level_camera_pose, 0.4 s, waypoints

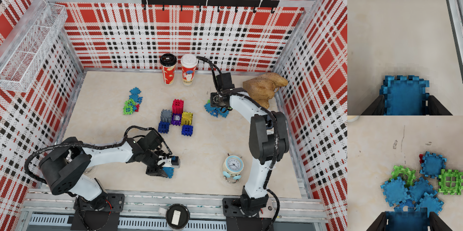R 219 847 637, -1 84 54, 100 0 2, 49. L -31 910 307, 56 82 -14, -16 -6 -99, 49. Camera 942, 0 84 55, 100 0 0
R555712409499584554600500502049 L492728327556582486484494401049

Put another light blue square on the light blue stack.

R555712409499584554600500502037 L493728328556582490486497401065
